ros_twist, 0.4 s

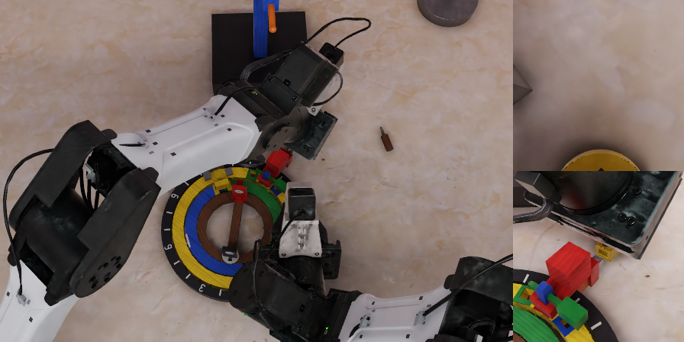R 261 -54 57, 92 2 -39, 2 -100 1, 25. L 416 -80 17, 41 -35 -84, -59 -81 5, 45. Camera -6 -1 845, 39 0 -92, 0 -100 0

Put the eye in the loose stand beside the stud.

right_twist: {linear: {x: 0.000, y: 0.000, z: 0.000}, angular: {x: 0.00, y: 0.00, z: 0.00}}
right_gripper: {position: 0.025}
left_twist: {linear: {x: -0.004, y: 0.003, z: -0.001}, angular: {x: 0.00, y: 0.01, z: 0.00}}
left_gripper: {position: 0.034}
